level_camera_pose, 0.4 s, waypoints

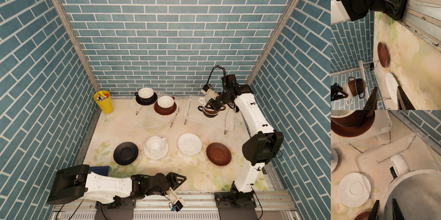R 250 639 575, -41 83 39, 69 0 72, 21. L 88 769 202, 87 41 29, -39 91 -13, 27. Camera 892, 0 76 65, 100 0 0
R562660394459583539569500572021 L522692301587541529461591487027

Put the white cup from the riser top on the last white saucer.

R562660393459583538569501572000 L522692301587541529461591488028
